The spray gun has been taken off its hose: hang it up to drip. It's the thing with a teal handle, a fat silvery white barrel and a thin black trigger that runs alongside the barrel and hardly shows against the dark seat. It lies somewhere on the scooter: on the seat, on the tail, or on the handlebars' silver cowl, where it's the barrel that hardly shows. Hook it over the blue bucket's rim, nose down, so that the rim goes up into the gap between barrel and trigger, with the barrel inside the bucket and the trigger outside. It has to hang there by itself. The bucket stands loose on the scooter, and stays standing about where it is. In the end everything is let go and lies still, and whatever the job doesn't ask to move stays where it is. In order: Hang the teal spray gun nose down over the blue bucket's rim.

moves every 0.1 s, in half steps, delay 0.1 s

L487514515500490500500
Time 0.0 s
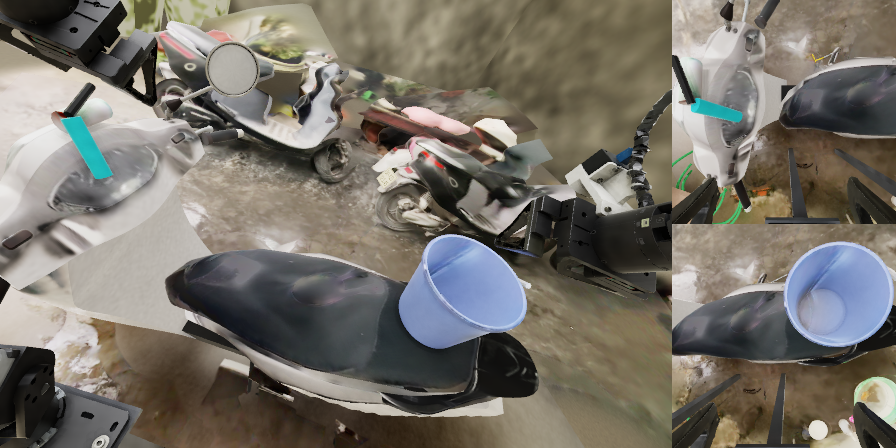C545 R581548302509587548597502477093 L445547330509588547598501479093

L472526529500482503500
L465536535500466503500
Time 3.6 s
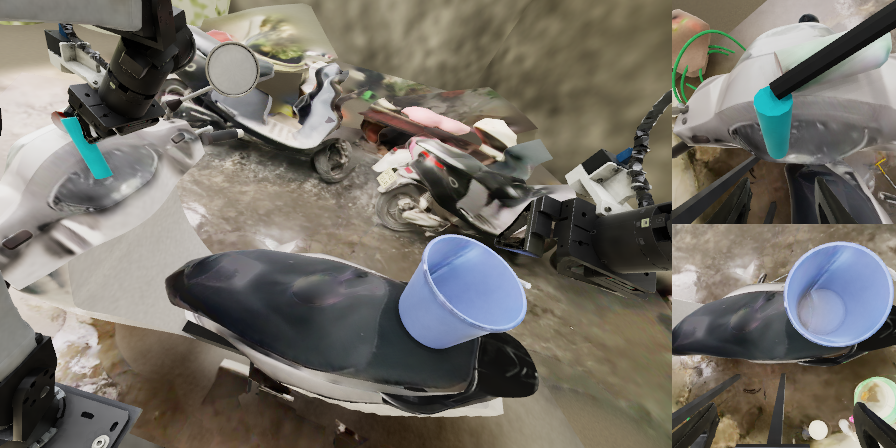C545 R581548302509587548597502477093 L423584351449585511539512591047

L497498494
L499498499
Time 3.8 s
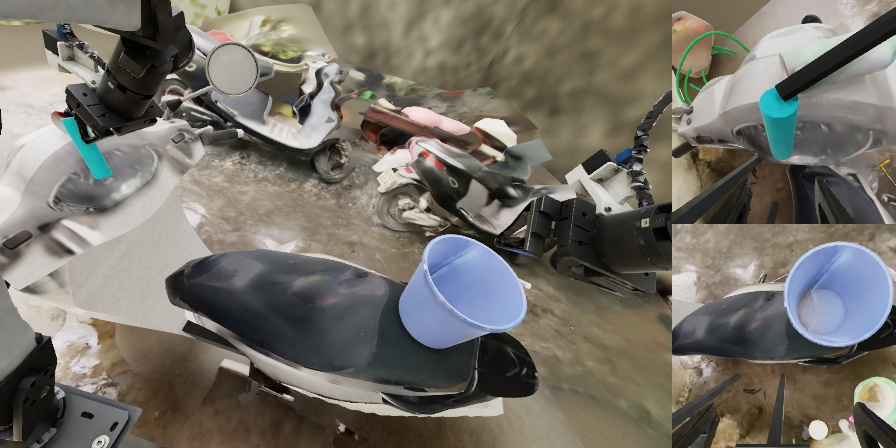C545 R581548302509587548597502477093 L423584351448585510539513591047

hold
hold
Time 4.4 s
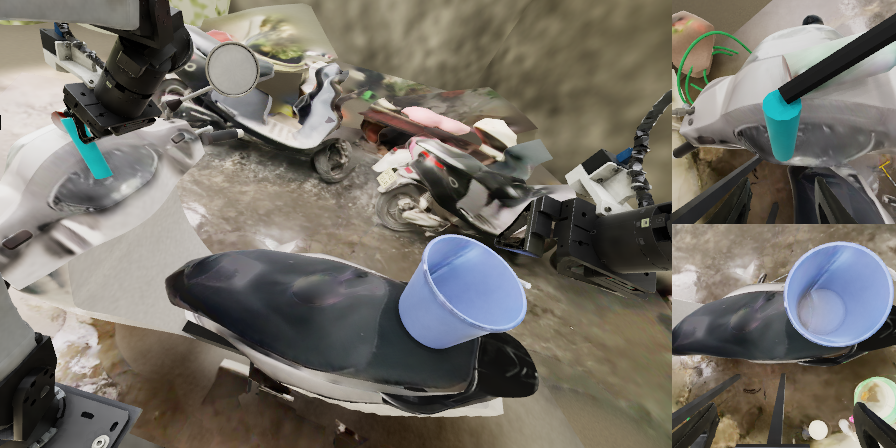C545 R581548302509587548597502477093 L421585351448585509537513592047

L477546505
L483536511504504502500
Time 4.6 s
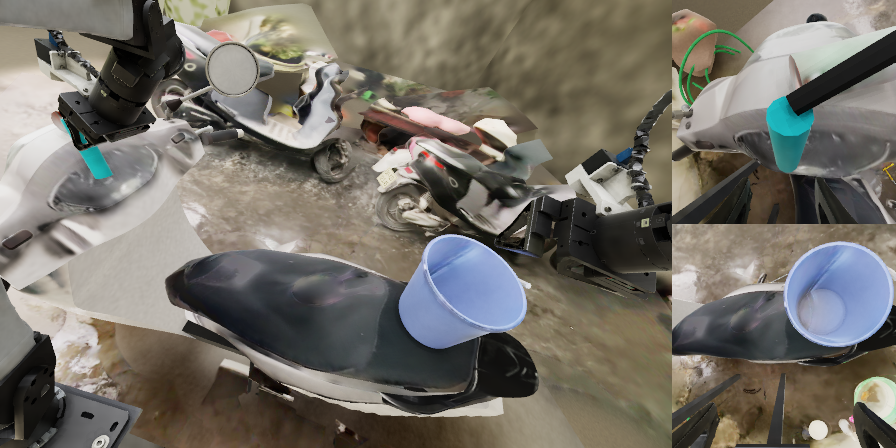C545 R581548302509587548597502477093 L419589350448585508537514592047

L485530514504506502500
L488528511503506500500
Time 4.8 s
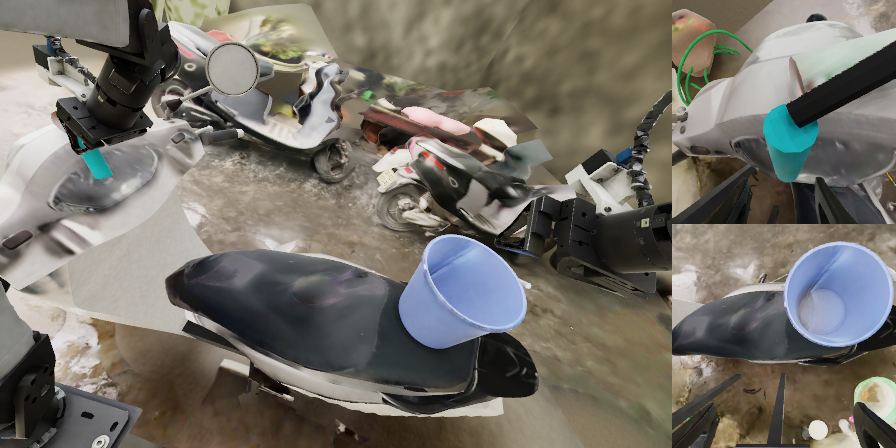C545 R581548302509587548597502477093 L417591350448585509537513592047

L491522508
L493522507
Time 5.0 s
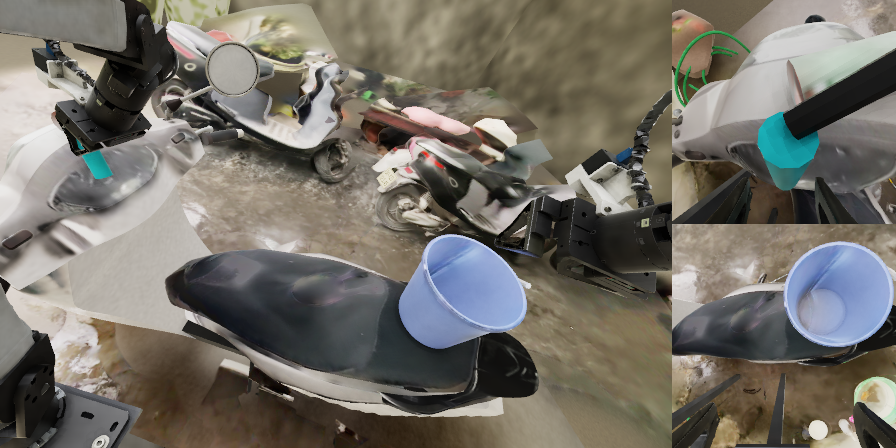C545 R581548302509587548597502477093 L416592351448585510537513592047

L493524504
L494526503
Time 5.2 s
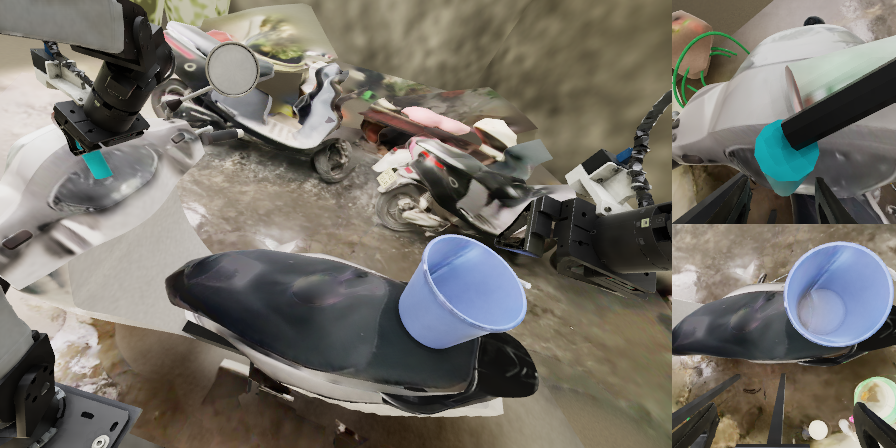C545 R581548302509587548597502477093 L416593352447584511538512592047

L496524501
L497522503
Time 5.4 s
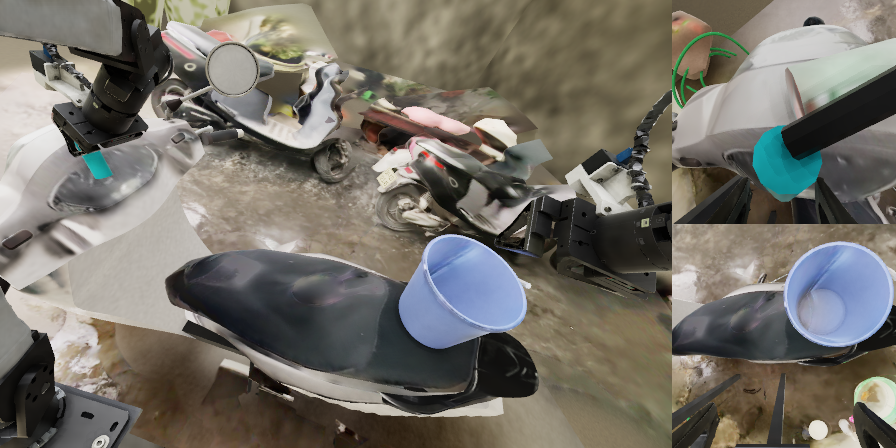C545 R581548302509587548597502477093 L415594352447584511538512592047

L499522501
L499522499
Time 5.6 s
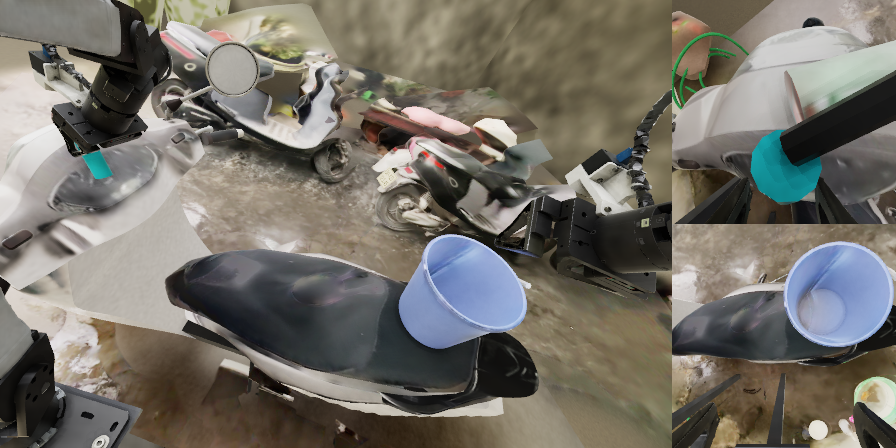C545 R581548302509587548597502477093 L415594352447584511538511592047

L500522497
L501520499
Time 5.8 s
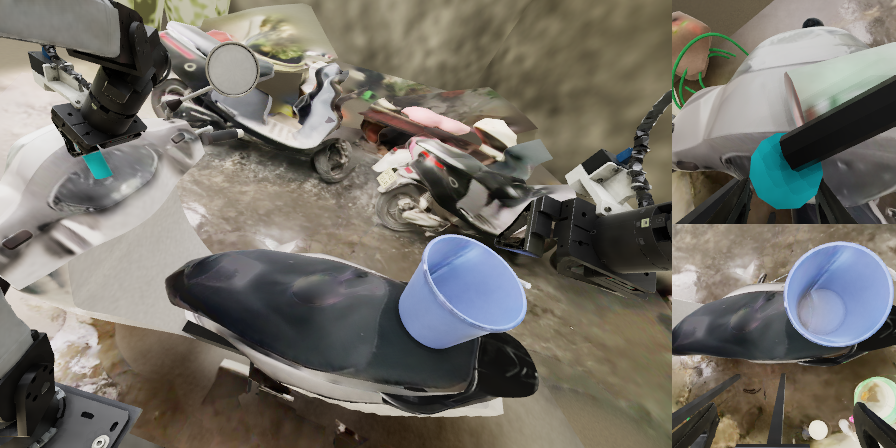C545 R581548302509587548597502477093 L414594352447584511538512592047

L501518499
L503518497
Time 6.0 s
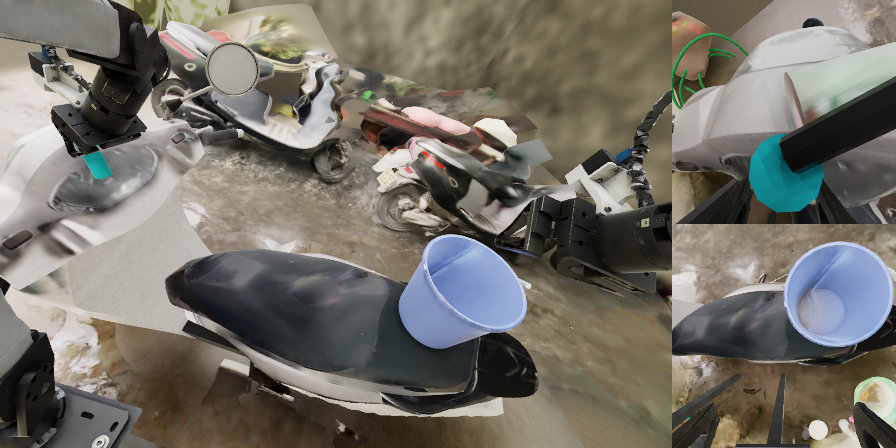C545 R581548302509587548597502477093 L414594352447584511538511592047

L503518497
L503516497
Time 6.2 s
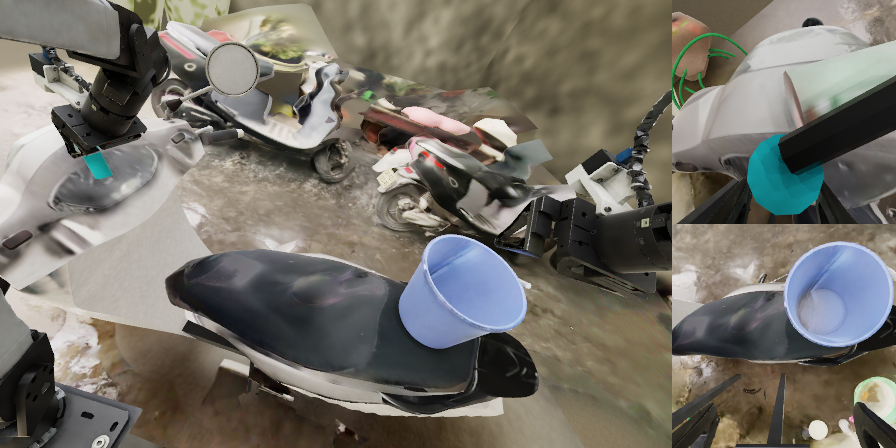C545 R581548302509587548597502477093 L414595352447584511538512592047

L503510500
L501506501500500500460
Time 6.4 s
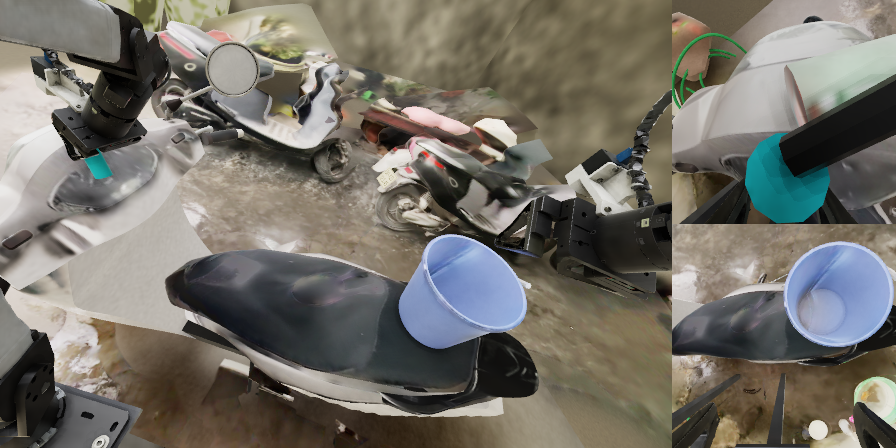C545 R581548302509587548597502477093 L414596352447584511539513591047

L501504501500500500460
L503502500500500500472
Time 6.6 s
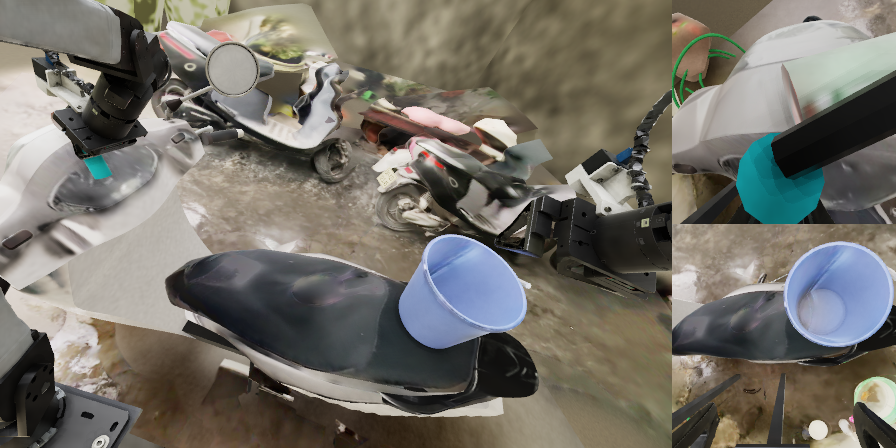C545 R581548302509587548597502477093 L414596352447584511539512591027

L503502500499500499474
L501502499499500499474
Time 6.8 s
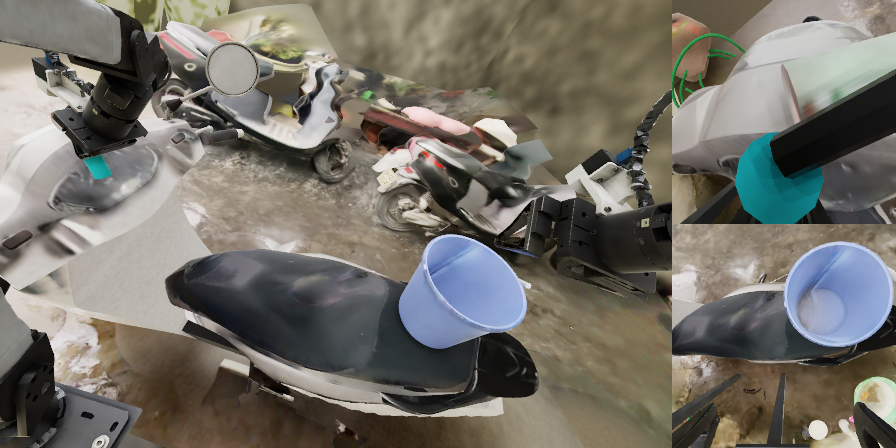C545 R581548302509587548597502477093 L414596352447584511539512591027

L501502499500500500474
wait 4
L510474499500502500490
L516446499500504500490
L537420499503518503490
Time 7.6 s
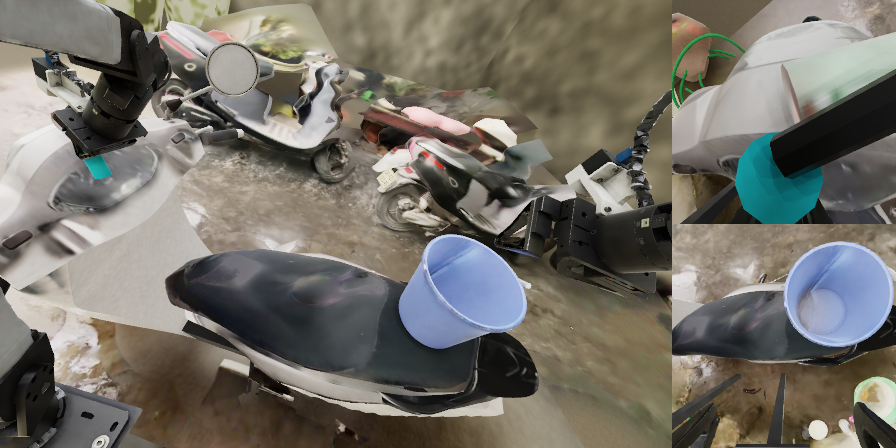C545 R581548302509587548597502477093 L415596351447584510539514591027

L558396501510530505490
L565396503519540509490
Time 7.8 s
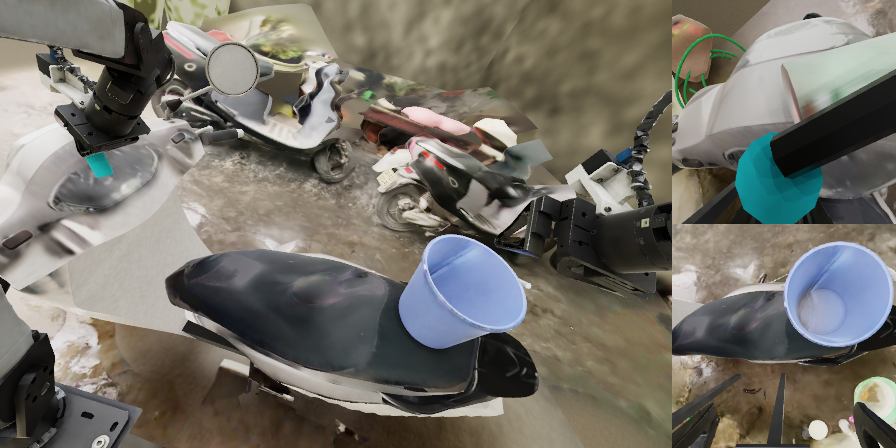C545 R581548302509587548597502477093 L419593351448585512545516588027

L562394502526546511490
L552406501531546515490
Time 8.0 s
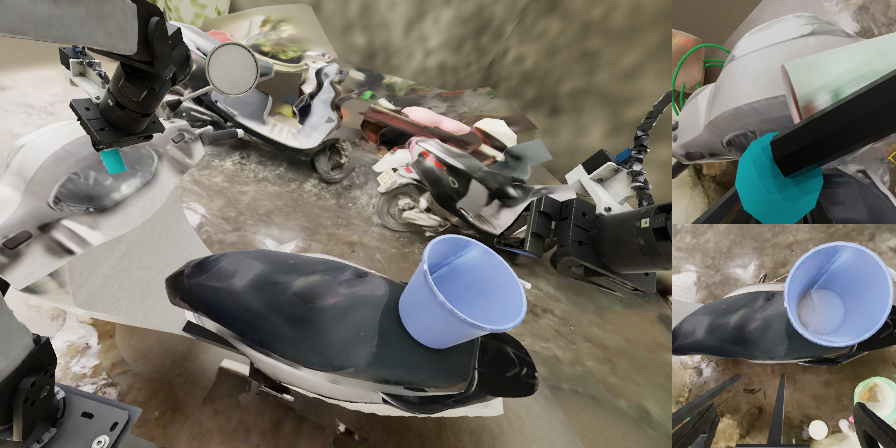C545 R581548302509587548597502477093 L426586351450584521555513582027

L549422506530546518490
L552430515532546520490
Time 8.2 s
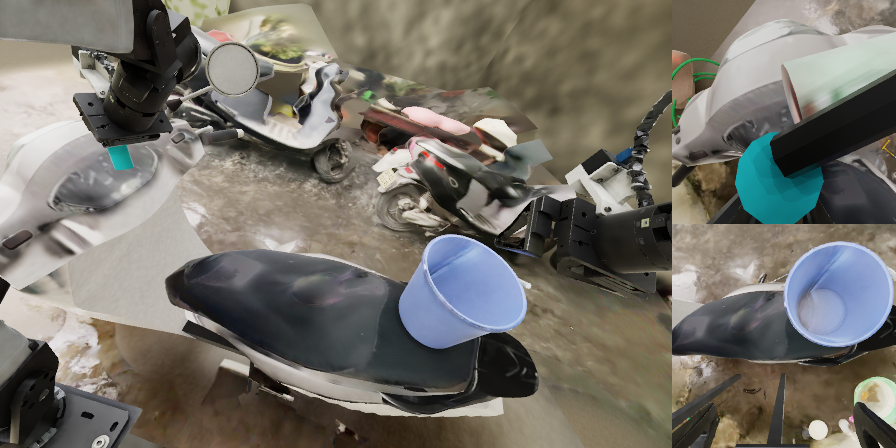C545 R581548302509587548597502477093 L430583349451582530565511575027

L553428522535546520490
L554424523539546518490
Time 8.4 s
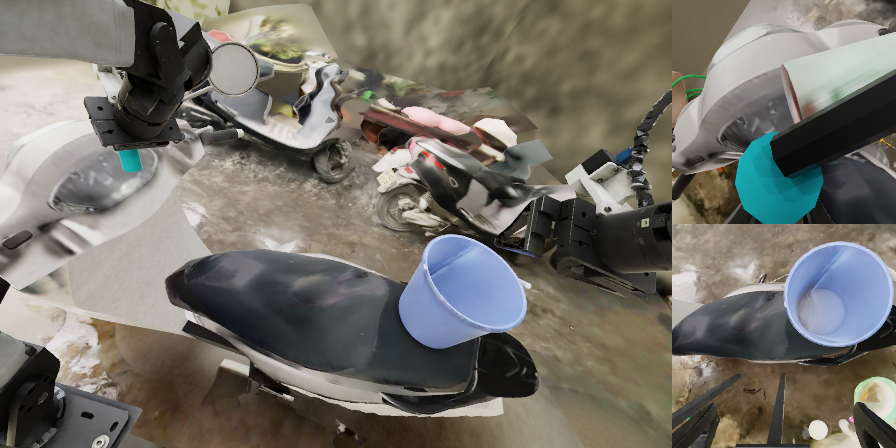C545 R581548302509587548597502477093 L436582348453579539574511566027

L557420523543546517490
L561418525545544516490
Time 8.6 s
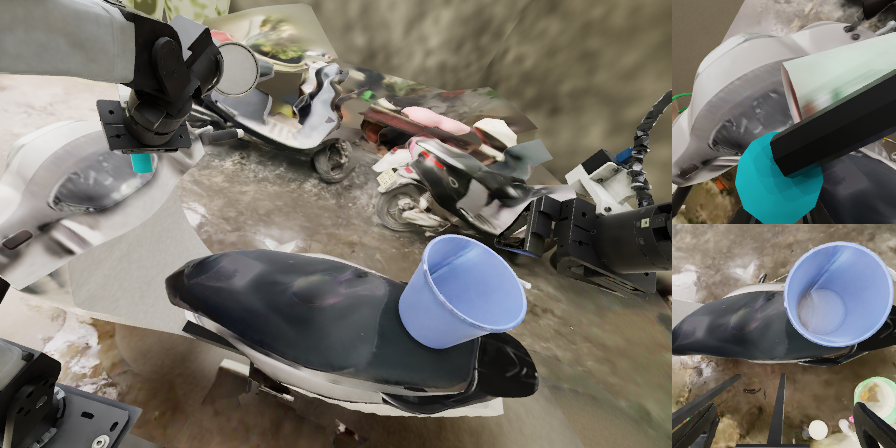C545 R581548302509587548597502477093 L440581348456575549582511556027

L564418525546544515490
L568418527546544512490
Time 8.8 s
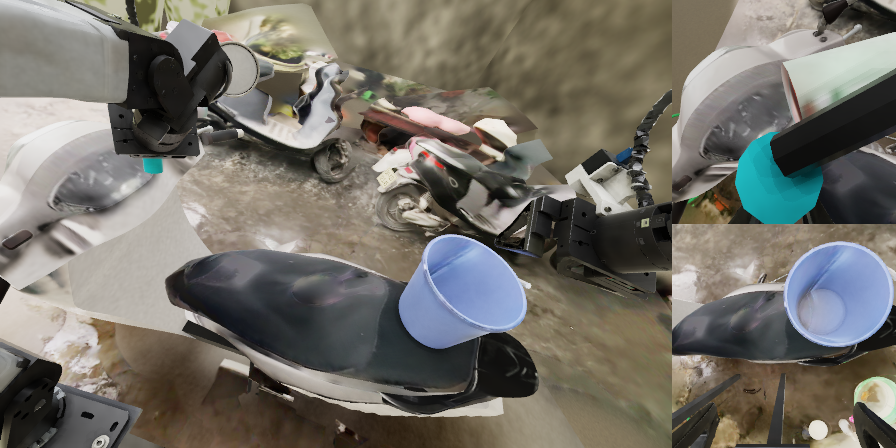C545 R581548302509587548597502477093 L446579348461571559588511546027

L570420525546544512490
L573416525549544509490
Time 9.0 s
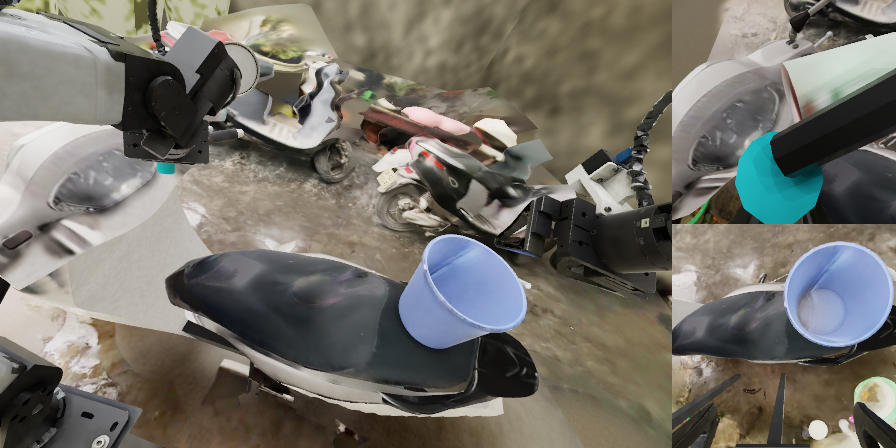C545 R581548302509587548597502477093 L451578348467566567593511534027

L577416524549544506490
L580414524551544505490
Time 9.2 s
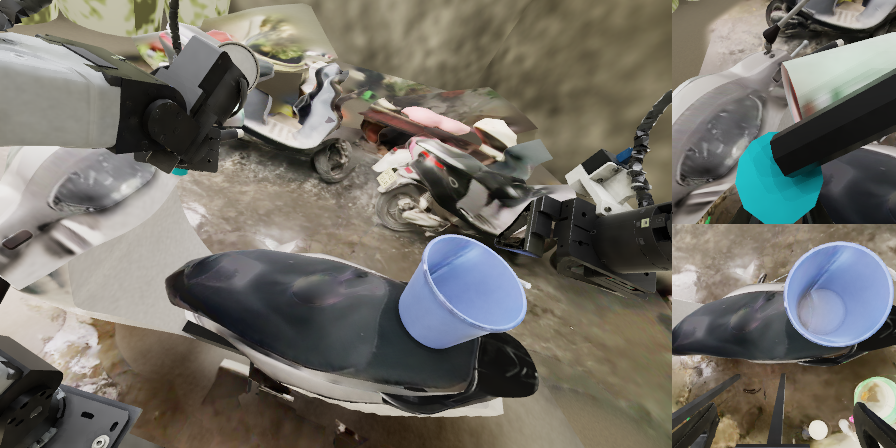C545 R581548302509587548597502477093 L457577348474561574596513523027

L585412525551544502490
L590412523552546501490
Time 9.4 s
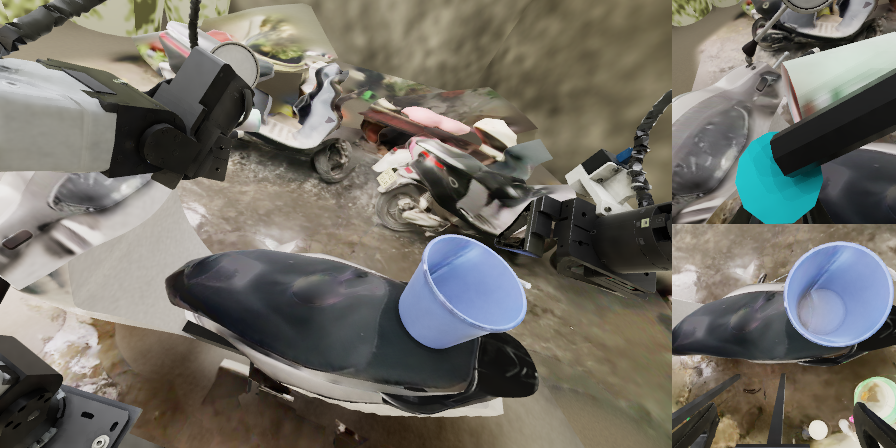C545 R581548302509587548597502477093 L463576348481556581598515513027

L593410521551548499490
L594408519552548498490
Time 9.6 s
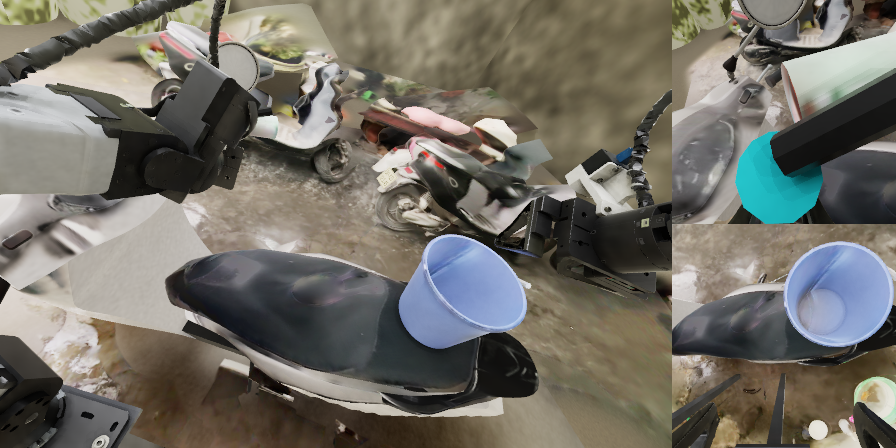C545 R581548302509587548597502477093 L469576349489551586598518501027

L596404518553548495490
L598402515554548494490
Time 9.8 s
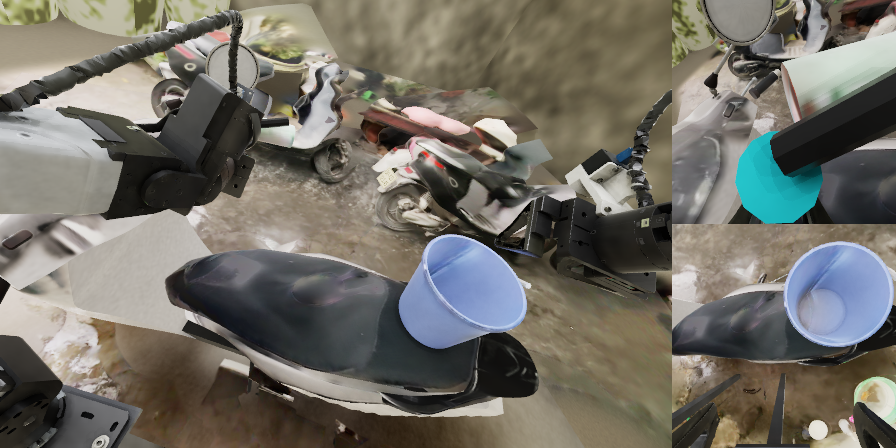C545 R581548302509587548597502477093 L475576349499545589597521491027

L600400514555548492490
L601402512557550494490
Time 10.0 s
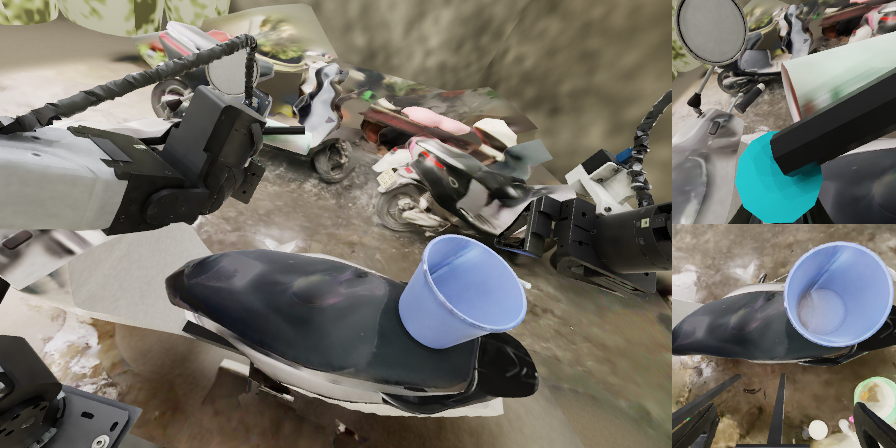C545 R581548302509587548597502477093 L481574349509539592595524481027

L602408510557550497490
L600412508555548498490
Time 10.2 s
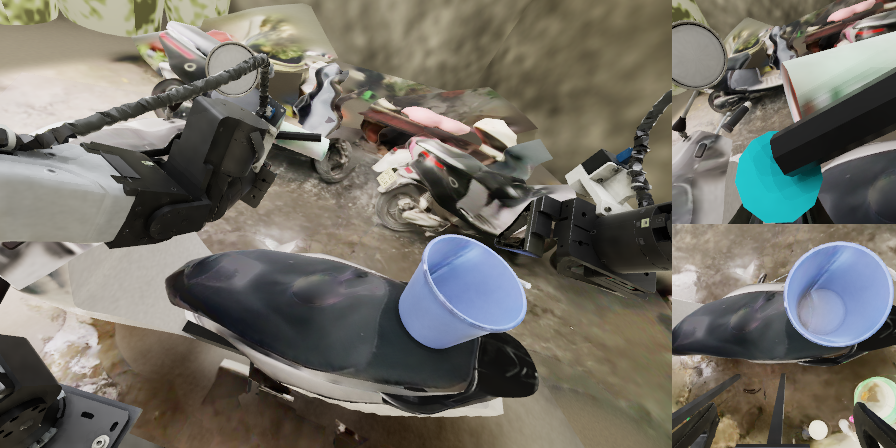C545 R581548302509587548597502477093 L488574349519532593592528471027

L602410504557548497490
L600404502560548497490
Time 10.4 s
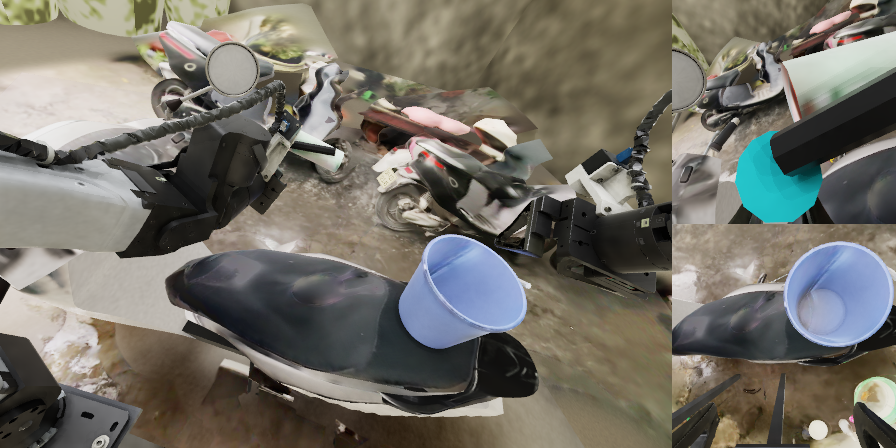C545 R581548302509587548597502477093 L494574350529527592587534463027

L598404500560548497490
L598402497562546497490
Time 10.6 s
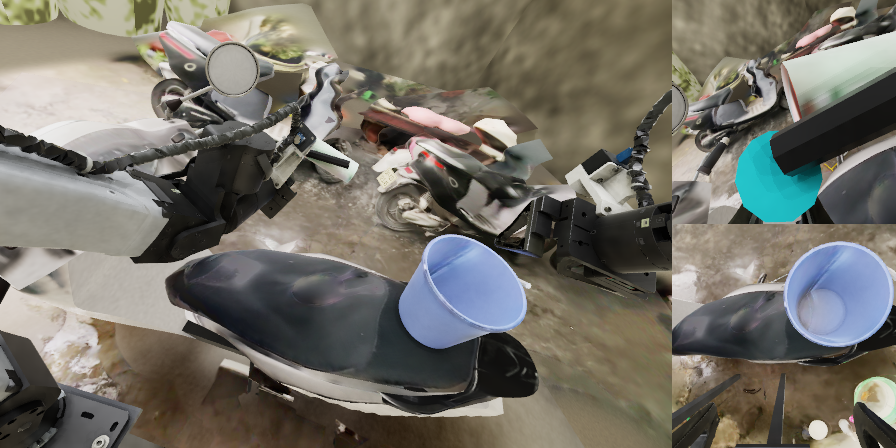C545 R581548302509587548597502477093 L501574350538522590581540457027

L597402492562546497490
L597402490564546498490
